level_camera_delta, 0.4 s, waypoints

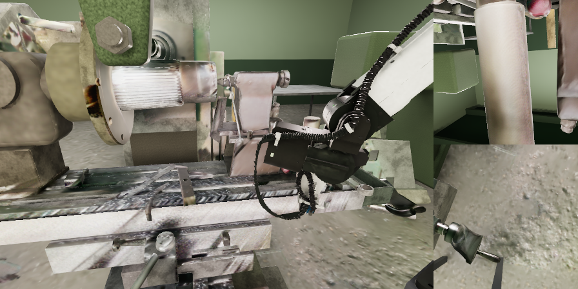R 703 8 728, -22 89 41, 87 -1 49, 94. L 218 198 473, 24 29 93, -96 -8 27, 72. Camera 320, 0 35 94, 100 0 0

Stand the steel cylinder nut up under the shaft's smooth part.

R500500500 L509490493504493490504
